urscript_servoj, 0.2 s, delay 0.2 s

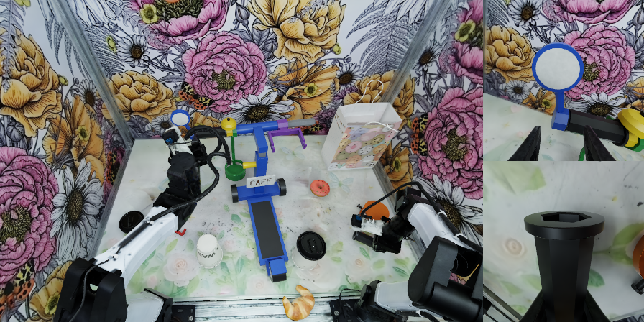R joints -28 79 47 -60 -2 -87, 187 -394 52, 0 5 -100, 86 -50 -2, 32. L joints -23 76 52 24 -29 -20, 424 215 322, 99 10 -1, 10 -93 35, 44. Camera -109 72 860, 64 -2 -77, -3 -100 0
servoj([-0.4835, 1.3789, 0.8239, -1.0399, -0.0413, -1.5247]) # right
rq_move(169) # right
servoj([-0.3956, 1.3211, 0.9035, 0.4106, -0.5086, -0.3563]) # left
rq_move(135) # left

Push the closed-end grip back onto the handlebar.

servoj([-0.4840, 1.3677, 0.8393, -1.0470, -0.0424, -1.5226]) # right
rq_move(204) # right
rq_move(136) # left
